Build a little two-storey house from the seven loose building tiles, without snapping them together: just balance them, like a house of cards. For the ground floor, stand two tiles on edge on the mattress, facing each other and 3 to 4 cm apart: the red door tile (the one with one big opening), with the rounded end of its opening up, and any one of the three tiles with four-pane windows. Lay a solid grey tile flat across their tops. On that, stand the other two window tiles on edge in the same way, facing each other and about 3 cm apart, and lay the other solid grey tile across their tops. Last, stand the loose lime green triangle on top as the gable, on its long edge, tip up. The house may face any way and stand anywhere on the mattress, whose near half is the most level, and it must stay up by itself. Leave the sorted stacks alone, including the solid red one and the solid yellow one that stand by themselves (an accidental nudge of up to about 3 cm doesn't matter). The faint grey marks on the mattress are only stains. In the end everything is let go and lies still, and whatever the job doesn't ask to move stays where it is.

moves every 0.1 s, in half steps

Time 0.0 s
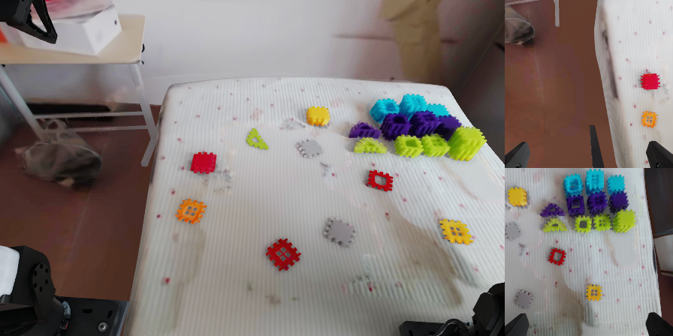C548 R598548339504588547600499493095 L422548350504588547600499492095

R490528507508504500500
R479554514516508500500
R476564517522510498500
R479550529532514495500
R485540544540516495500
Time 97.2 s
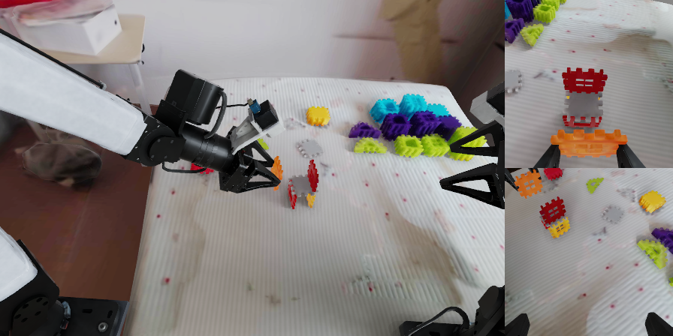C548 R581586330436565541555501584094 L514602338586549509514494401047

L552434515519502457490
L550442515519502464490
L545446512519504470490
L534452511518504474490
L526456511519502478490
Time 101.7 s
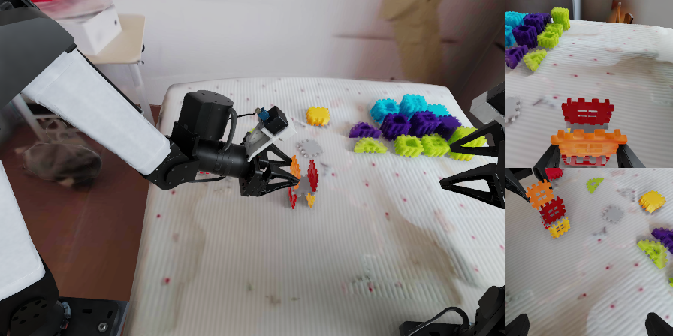C548 R581586330436565541555501584094 L523603340593536511513497401047

L512488505507506496490
L512484505509506493490
L512480505509504493490
L512480505509504493490
L512478505509504493490
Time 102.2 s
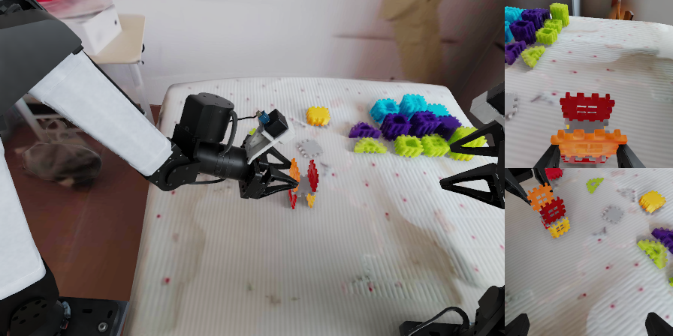C548 R581586330436565541555501584094 L522605340592537511513497401047

L512478505509504493490
L512478505509504493490
L512478507509504493490
L512478507509504493490
L512478507509504493490
L512478505509504493490
L510480506507504494490
L510480506507504494490
L510480506506504492490
L510480506506504492490
L510480506506504492490
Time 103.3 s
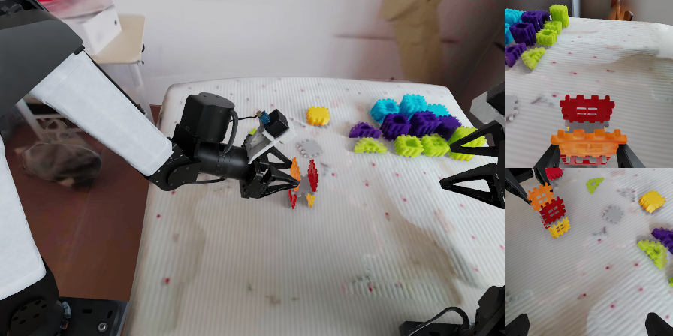C548 R581586330436565541555501584094 L523605340592537511513498401047

L510480506507504494490
L510480506507504494490
L507482504505504495490
L507484502505502495490
L507484502505502495490
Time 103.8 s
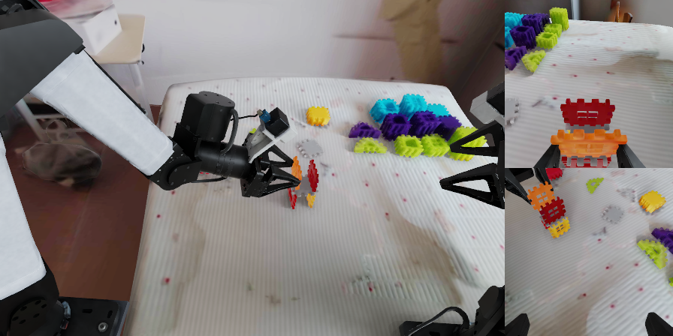C548 R581586330436565541555501584094 L523604340593536511512499401047

L507486502505502495490
L505488503
L505488503
L504490501
L504490501
L504490501
L504490501
L504490501
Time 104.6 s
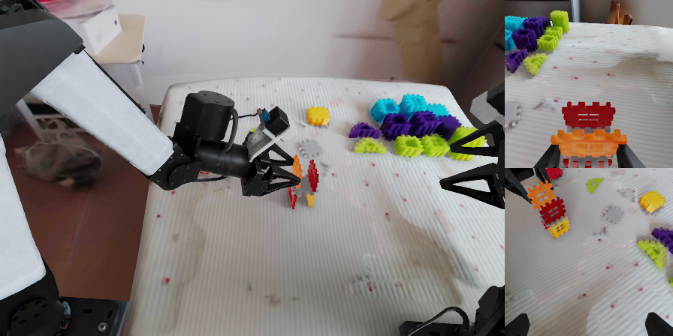C548 R581586330436565541555501584094 L524603341593535511512499401047

L504496501
L504500501
L505506503
L504508501501504498490
L502506501
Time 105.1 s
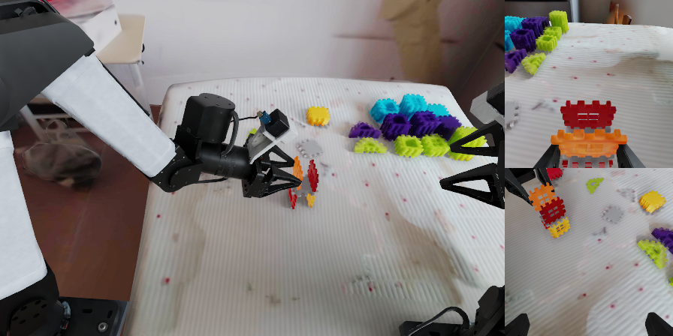C548 R581586330436565541555501584094 L524605341593534510511499401047

L502504501
hold
L503500503
hold
hold
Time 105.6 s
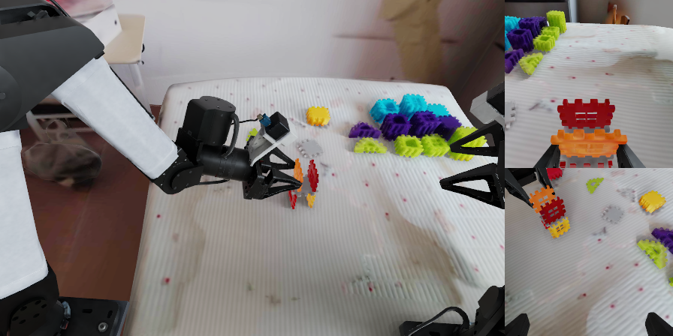C548 R581586330436565541555501584094 L524605340594533509510499401047

hold
hold
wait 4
L498502501501498502490
L494502502
L495504504
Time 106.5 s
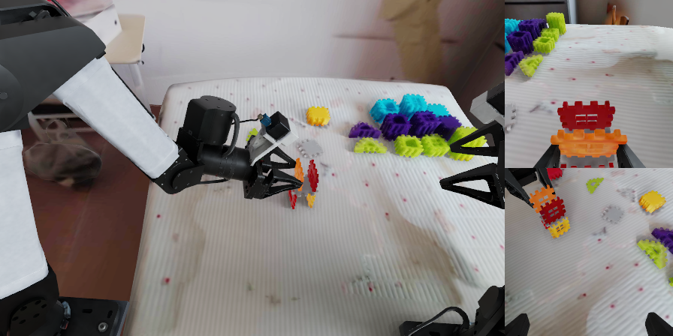C548 R581586330436565541555501584094 L525605341594533509509501400047

L495506504499496502490
L494508502
L494510502
L494510502
L494508502
L494508502
L494508502
L494508502
L494508502
L494508502
L494508502
L494508502
L494506502
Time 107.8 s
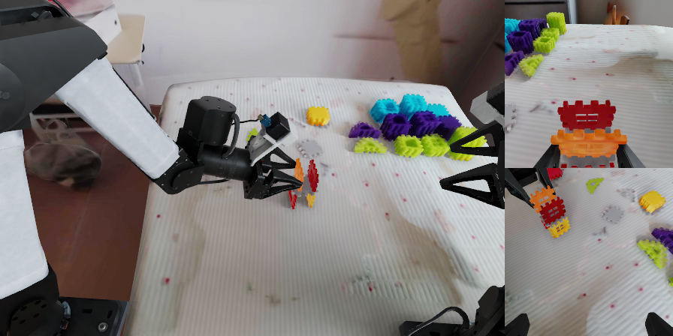C548 R581586330436565541555501584094 L525605341594533509510501400047

L496506499
L496506499
L496506499
L495506497
L495506497
L495506497
L496506499
L496506499
L498504499
L498504499
L498504499
L498504499
L498504499
hold
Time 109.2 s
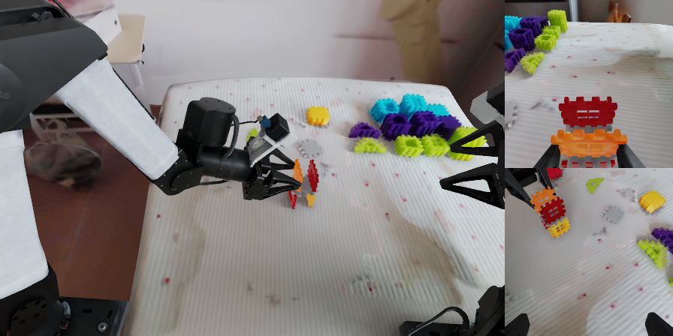C548 R581586330436565541555501584094 L524606341594534510511501401047

hold
hold
hold
L500500500498500501540
L500500500498500501540
L500500500500500500540
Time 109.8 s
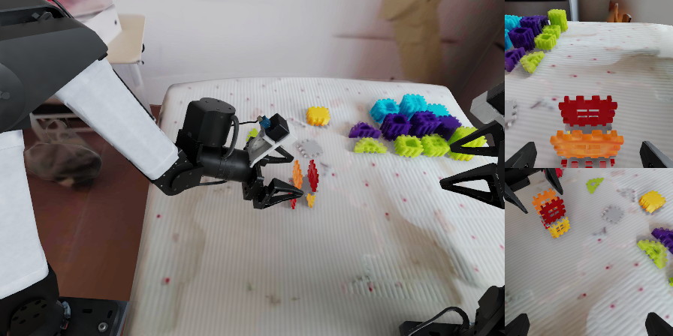C548 R581586330436565541555501584094 L524606341594534510511501401084

L500500500500500500510
L500500500500500500505
hold
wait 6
L485490498
L472480495
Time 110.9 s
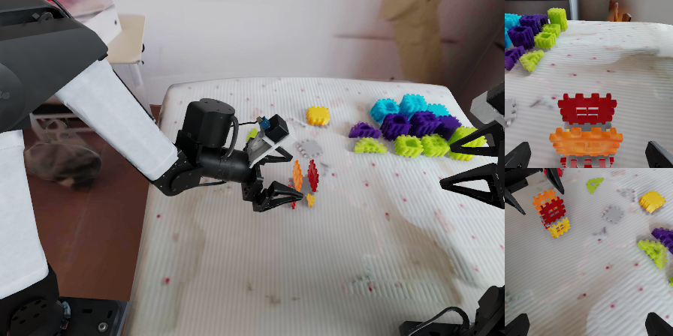C548 R581586330436565541555501584094 L524607341593534510511500401093

L463450496499498511500
L466416497500496521500
L486398510498494532500
L504406528493490543500
L517452547487488551500
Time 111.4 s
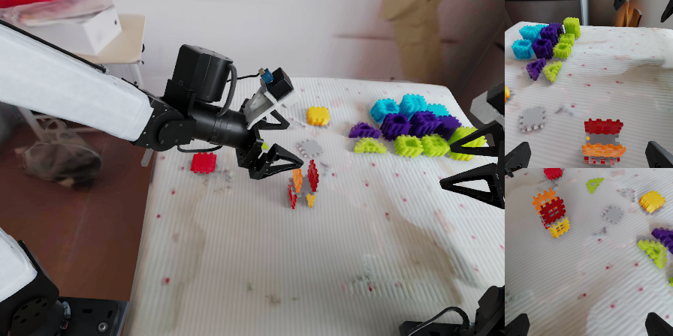C548 R581586330436565541555501584094 L522587346589543517517504402093

L516496550481488557500
L509526539479490553500
L509546541477490552500
L514544544480490549500
L523530554485490544500
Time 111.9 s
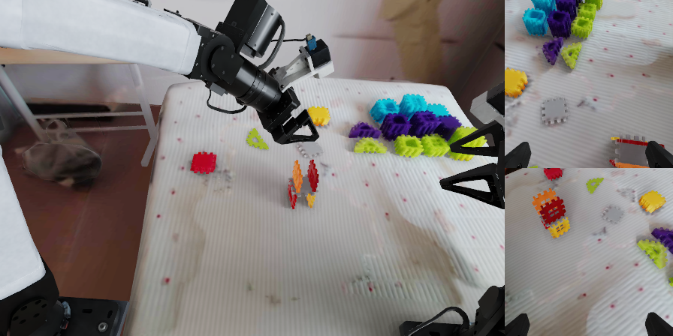C548 R581586330436565541555501584094 L528587358574564519524500403093

L526530555486490541482
L523536552487490537482
L520544550485488537490
L507536527488492530500
L509542525489492528500
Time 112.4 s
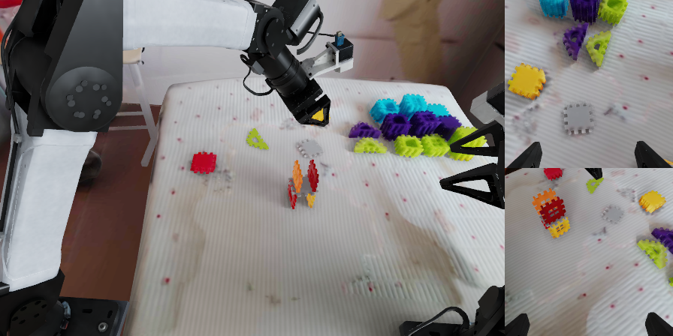C548 R581586330436565541555501584094 L536594374558579520532501405076

L509546525487492527500
L520546534489490522500
L510568522487488522500
L497578503486488523500
L494564493487490520500
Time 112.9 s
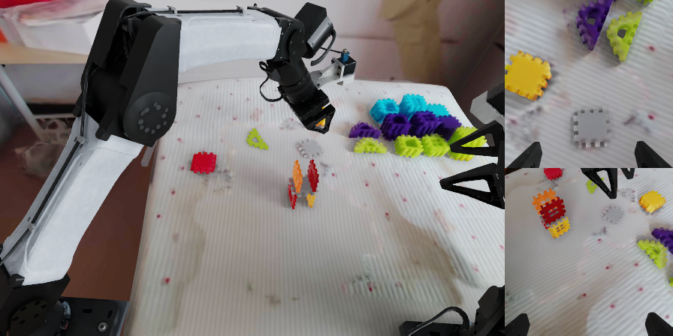C548 R581586330436565541555501584094 L539607381547586520538500408076

L498550492492494515500
L500536492496496509500
L500528492497496505500
L500528494497496505500
L500526492
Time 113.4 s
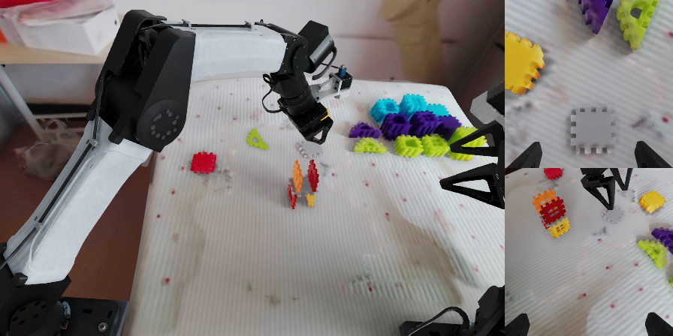C548 R581586330436565541555501584094 L538613381543588519541500409076

L502526491
L502528491
L501530489
L501530489
L501532489
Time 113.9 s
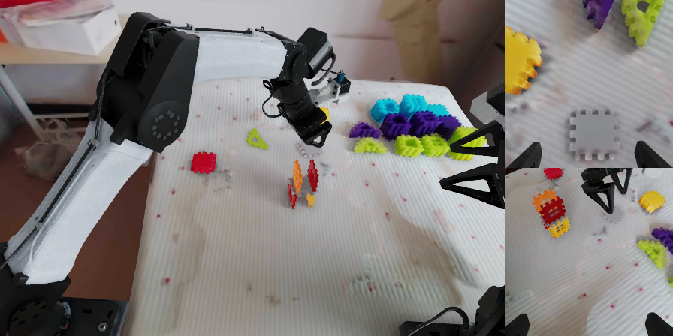C548 R581586330436565541555501584094 L538617381542588520542500409076

L502528491
L502520491
L502516491
L501512489
L501512489
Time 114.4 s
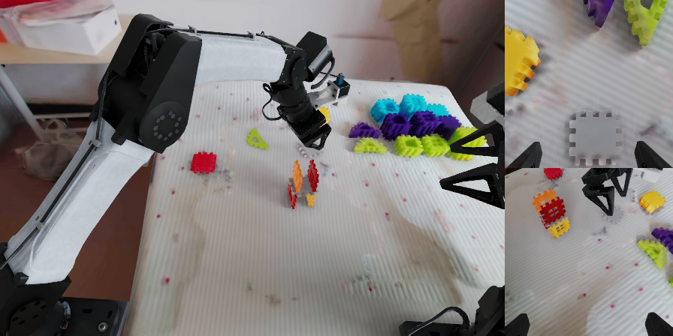C548 R581586330436565541555501584094 L538618381543588520542500409076

L501514487
L499514488
L499514488
L499512488
L501510489
L501510489
L501510489
L501510489
L501510489
L499508490
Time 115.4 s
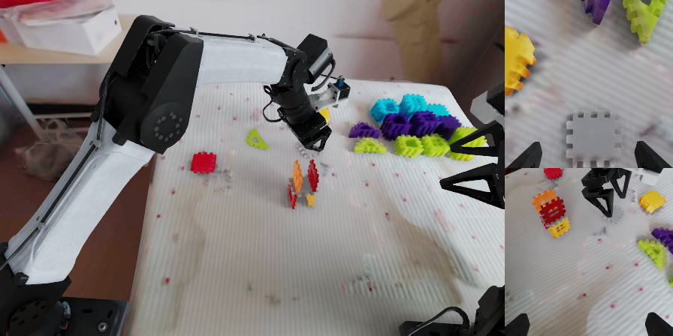C548 R581586330436565541555501584094 L539619380542589519542500409076

L498506492
L497500497
L497500497
L497500497
L495500497
L495500497
L497500497
L495500497
L495500497
L497500497
L497500497
L497504497
L499506498502500501500
L499512498
L501516498
L502514499504500499500
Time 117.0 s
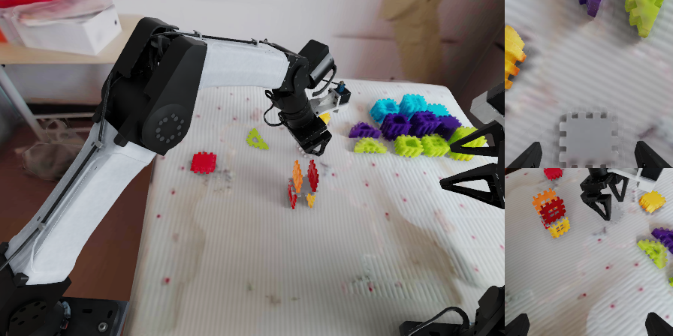C548 R581586330436565541555501584094 L539621379541589519541501409076

L502514501
L502516501
L503510503
L505508505
L502512501
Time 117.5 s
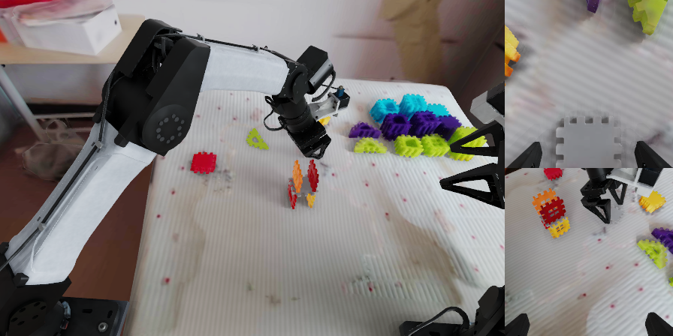C548 R581586330436565541555501584094 L539624379542589521541502409076

L500512500
L499512498
L499510498
L497512497
L497512497
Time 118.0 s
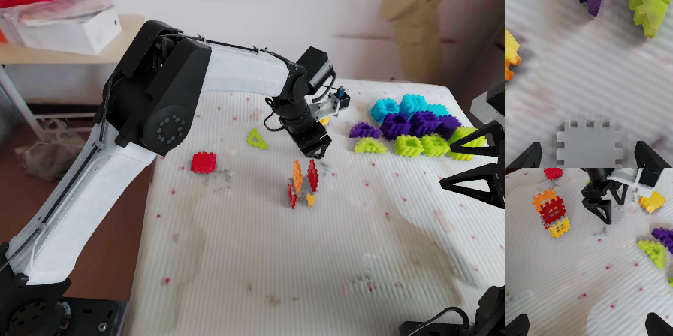C548 R581586330436565541555501584094 L540624380542588522541502409076

L495512497
L495512497
L495512497
L495510495
L496512495
L495512495
L495512495
L495512495
L495512495
L495512495
L495512495
L495512495
L495512495
L495510495
L494512493499500502493
L495510495499500502493
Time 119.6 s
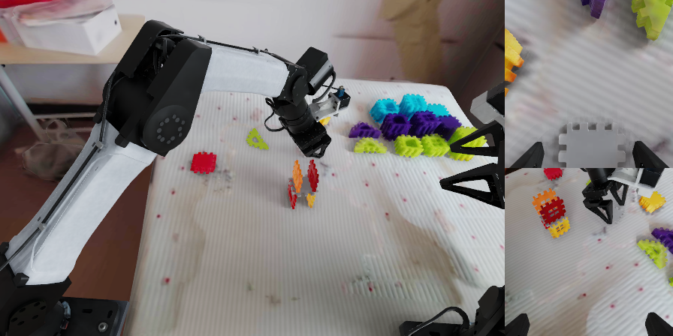C548 R581586330436565541555501584094 L540624381543588523542503409071

L494510493499500502460
L495510489497502503460
L494510487494502502460
L494512487494502502460
L494512487495502504460
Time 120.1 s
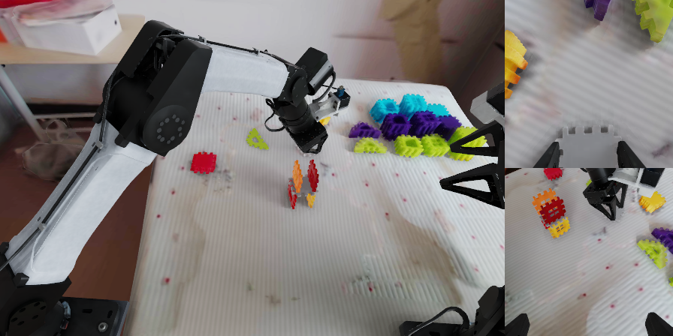C548 R581586330436565541555501584094 L540624381543587524542504409047

L494510485495502504460
L494480485494504502490
L492450486494506502490
L488408470492512502490
L486366458494518502490
L488328447499522496490
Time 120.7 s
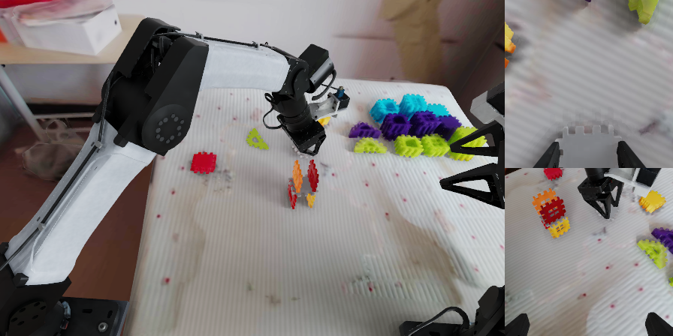C548 R581586330436565541555501584094 L537621377538591518539501408047

L497338459504520491490
L497326453505520486490
L492330442503522489490
L482330426502526491490
L488358441502522491490
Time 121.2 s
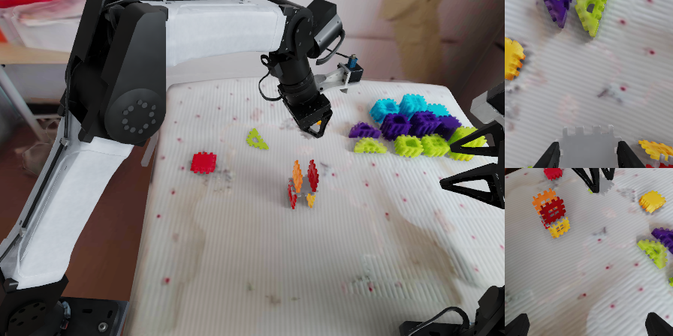C548 R581586330436565541555501584094 L535599369541590513530501404047

L484362426503522489490
L475372409501522489490
L466408393500522492490
L468434393500522492490
L474462407501520489490
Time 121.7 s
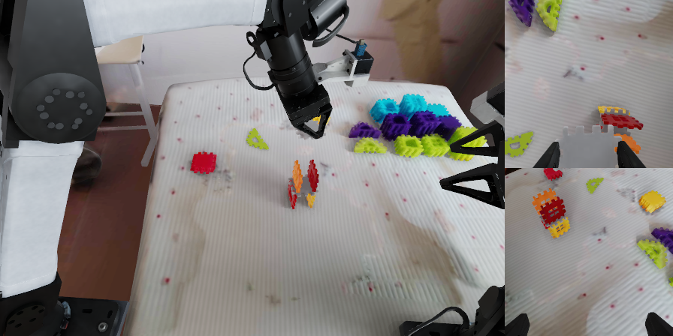C548 R581586330436565541555501584094 L530588351542591507519499402047

L488468443503516487490
L498476463505512486490
L508476475508510483490
L507478473508510483490
L508472477508508483490
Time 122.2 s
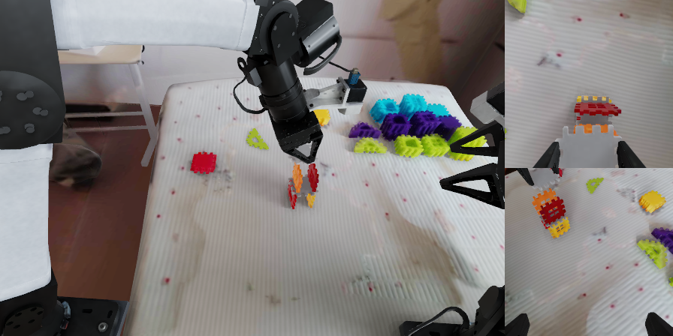C548 R581586330436565541555501584094 L527594343541591503515497401047

L513460486508508483490
L513458494508506483490
L513460496508506483490
L511468495506506486490
L510468493506506486490
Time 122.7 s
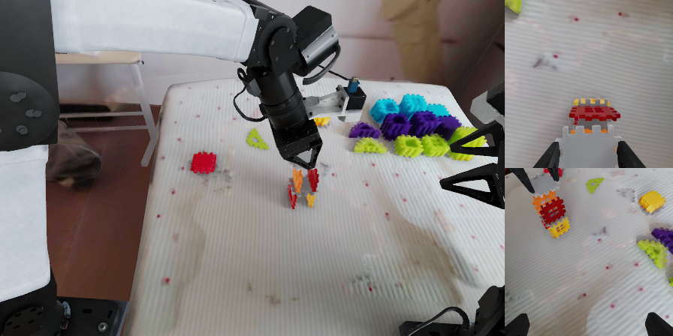C548 R581586330436565541555501584094 L528596343542591504514498401047

L513468494506506486490
L511466495505504486490
L511460495505504486490
L509458495505504488490
L507458496505504488490
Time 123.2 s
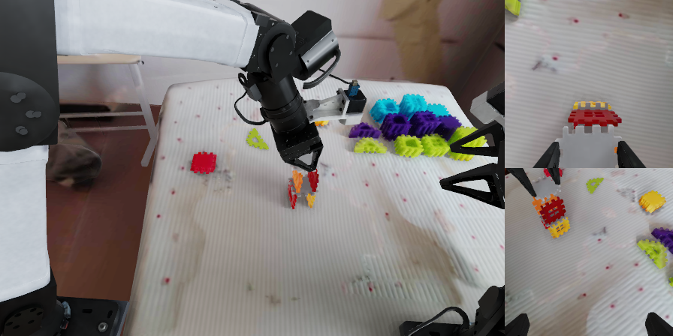C548 R581586330436565541555501584094 L528597343543590504513498401047

L507460494503504489490
L507460494503504489490
L505460495503504489490
L507460494503504489490
L505460495503504489490
L505460495503504489490
L505460495503504489490
L507458494503504489490
L505458495503504489490
L505462496504504491490
L505464496504504491490
L505466496504504491490
L505466496504504491490
L505466496504504491490
L503466497504504491490
L503466497504504491490
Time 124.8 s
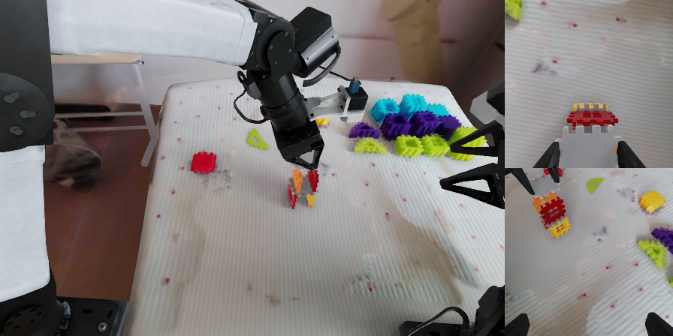C548 R581586330436565541555501584094 L529595342545589504513499401047

L503470497504502493490
L501478498503502495490
L501484498
L501484498
L501484498
L501484498
L503488497503504495490
L507492496503506495490
L509498495503506495490
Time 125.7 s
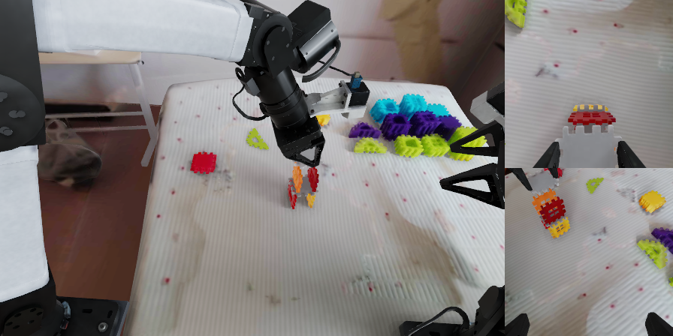C548 R581586330436565541555501584094 L529594342547588505511500401047

L509504495503506495490
L507510496501506496490
L507510496501504496490
L508508498
L508508500
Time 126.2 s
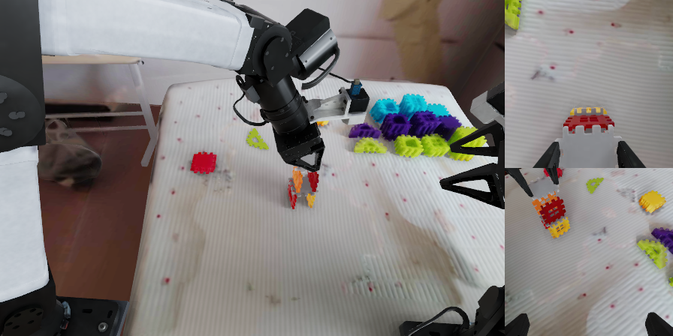C548 R581586330436565541555501584094 L530596342548588505509500400047

L506504500
L506504500
L504504499
L504504499
L504502499
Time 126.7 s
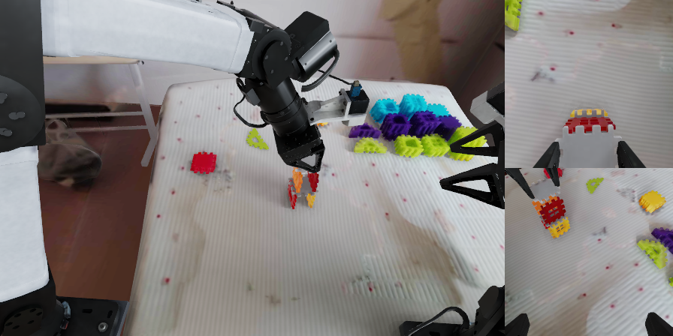C548 R581586330436565541555501584094 L530597342549587505509500400047

L504502499
hold
L503502497
L503502497
L501502498
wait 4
L502506499502502499490
L502508499
L502510499
L504510501
L503508503
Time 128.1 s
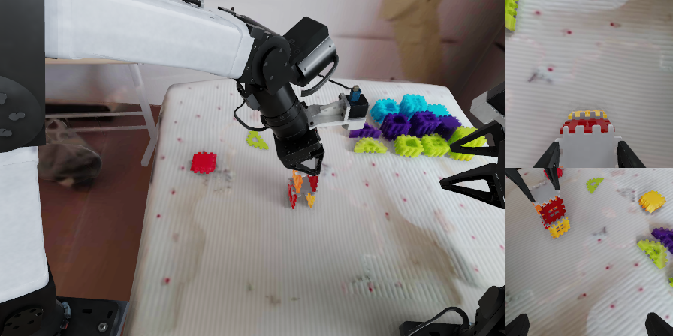C548 R581586330436565541555501584094 L530598341549587505508501400047

L503510503
L501510502
L501510502
L501508502
L501508502
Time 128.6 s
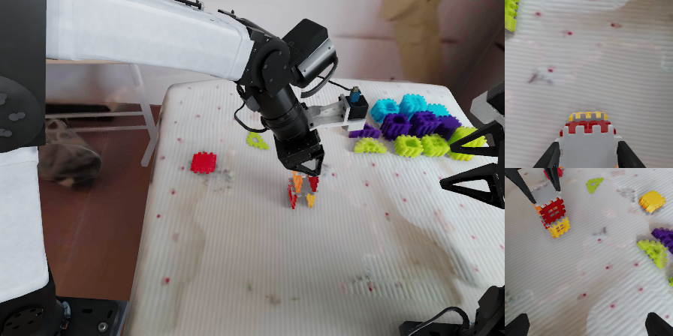C548 R581586330436565541555501584094 L531599341550587505508501400047

L501508502
L500508500
L500508500
L500508500
L501508502
L501506502
L500506500
L500506500
L500506500
L501506502
L499508502
L499506502
L499506502
L501506502
L501506502
L499506502
L499506502
L499506502
L499506502
L499506502
L499506502
L501506502
L501506502
L499506502
L501506502
L501508502
L501508502
L501510502
L501510502
L499510502
L498510501
L498510501498500501540
L498510501498500501540
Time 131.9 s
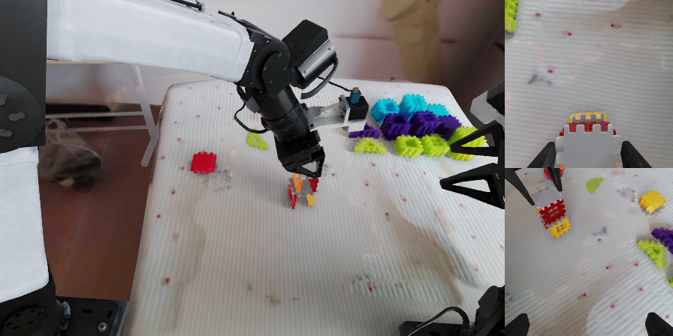C548 R581586330436565541555501584094 L531599341550586505508501400069

L498510501498500501540
L500508500498500501510
L500508500498500501505
L500508500
L500508500
L500508500
L500508500
L500508500
L500508500
L499508498
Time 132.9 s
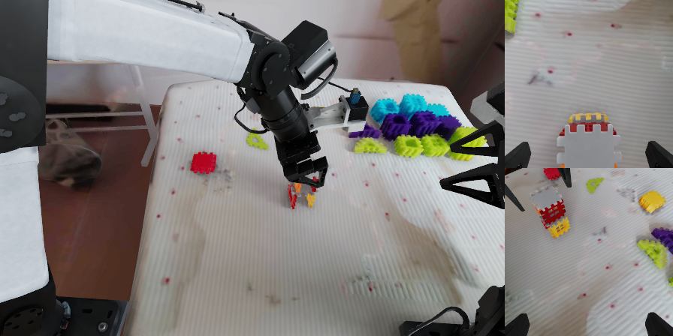C548 R581586330436565541555501584094 L531599341550586505508502400093

L499508498
L499506498
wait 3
L493486498
L485470498
L474446518501496496500
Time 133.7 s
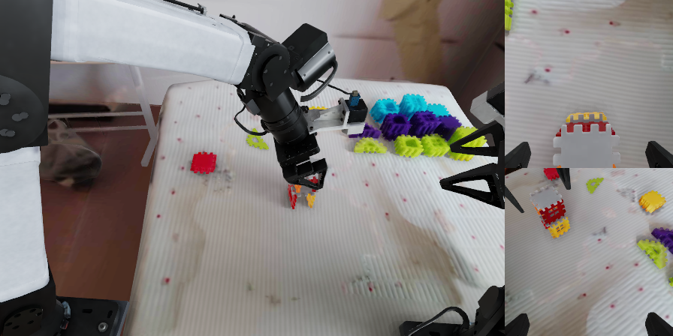C548 R581586330436565541555501584094 L530600341549587504507500400093

L464424541501492487500
L460410567505488480500
L465402582508486475500
L475402582509486473500
L488420553509492479500
